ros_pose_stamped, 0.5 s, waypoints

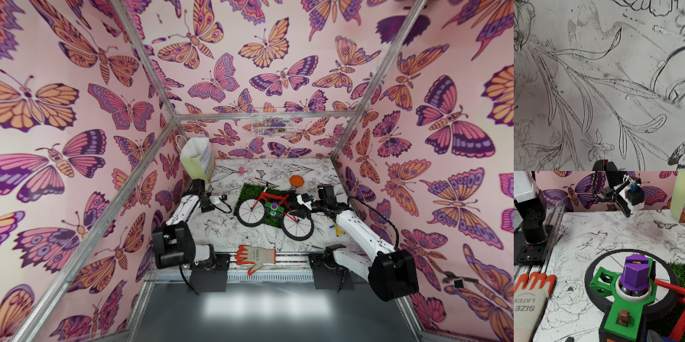R 193 -105 212, 2 97 -24, 100 -2 0, 41. L 282 334 89, 30 -6 -95, -93 -25 -28, 3. Camera -116 49 883, 64 1 -77, 0 -100 -2
right_pose: {position: {x: 0.1933, y: -0.1046, z: 0.2123}, orientation: {x: -0.563, y: -0.553, z: -0.440, w: 0.429}}
right_gripper: {position: 0.0415}
left_pose: {position: {x: 0.2821, y: 0.3341, z: 0.0890}, orientation: {x: -0.780, y: 0.607, z: -0.140, w: 0.068}}
left_gripper: {position: 0.0034}

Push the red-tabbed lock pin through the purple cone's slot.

right_pose: {position: {x: 0.1933, y: -0.1046, z: 0.2123}, orientation: {x: -0.562, y: -0.553, z: -0.440, w: 0.430}}
right_gripper: {position: 0.0418}
left_pose: {position: {x: 0.2945, y: 0.1788, z: 0.1818}, orientation: {x: -0.713, y: 0.604, z: -0.342, w: -0.101}}
left_gripper: {position: 0.0000}
